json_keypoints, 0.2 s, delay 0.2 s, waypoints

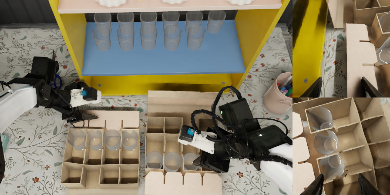R 223 -156 104, 13 46 -88, 95 -30 -1, 57. L 383 150 69, 12 -74 -66, -98 1 -18, 64. Camera 2 -8 869, 46 0 -89, -1 -100 0
{"right": {"points": [206.5, -212.0, 209.0, 185.9, -144.9, 104.4, 259.2, -167.6, 103.5]}, "left": {"points": [369.1, 238.6, 148.7, 341.9, 149.8, 61.8, 424.7, 149.4, 77.1]}}

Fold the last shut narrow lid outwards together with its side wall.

{"right": {"points": [206.8, -212.2, 209.0, 186.9, -144.8, 104.5, 260.0, -167.4, 104.0]}, "left": {"points": [342.9, 234.5, 190.0, 319.8, 145.1, 104.1, 396.1, 147.9, 115.4]}}
